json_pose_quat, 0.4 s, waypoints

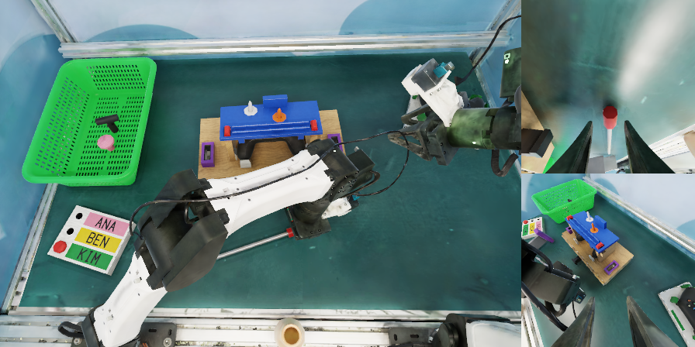R 334 -210 243, 47 60 -64, 78 -62 -1, 40. L 229 -37 32, -4 17 -98, -95 -32 -1, 41. Camera 2 6 708, 47 5 -88, 2 -100 -5
{"right": {"position": [0.334, -0.210, 0.243], "rotation": [0.186, -0.817, -0.393, -0.379], "gripper": 0.040}, "left": {"position": [0.229, -0.037, 0.032], "rotation": [0.056, -0.810, 0.580, 0.067], "gripper": 0.041}}

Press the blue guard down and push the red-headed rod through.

{"right": {"rotation": [0.185, -0.817, -0.393, -0.379]}, "left": {"position": [0.228, -0.034, 0.016], "rotation": [0.054, -0.812, 0.578, 0.063], "gripper": 0.040}}
